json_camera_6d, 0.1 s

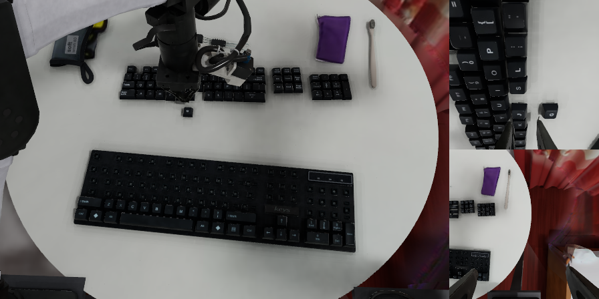R 353 -123 314, 1 -4 100, 100 4 -1, 92. L -71 -106 605, -1 44 90, -5 89 -44, 24. Camera 535, -2 -42 -91
{"right": {"position": [0.353, -0.123, 0.314], "rotation": [0.040, -0.998, -0.044, 0.999, 0.041, -0.007], "gripper": 0.092}, "left": {"position": [-0.071, -0.106, 0.605], "rotation": [0.999, 0.045, -0.011, -0.045, 0.895, -0.444], "gripper": 0.024}}

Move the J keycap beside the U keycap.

{"right": {"position": [0.353, -0.123, 0.314], "rotation": [0.040, -0.998, -0.044, 0.999, 0.040, -0.007], "gripper": 0.092}, "left": {"position": [-0.064, -0.107, 0.603], "rotation": [0.999, 0.037, -0.016, -0.041, 0.900, -0.433], "gripper": 0.023}}
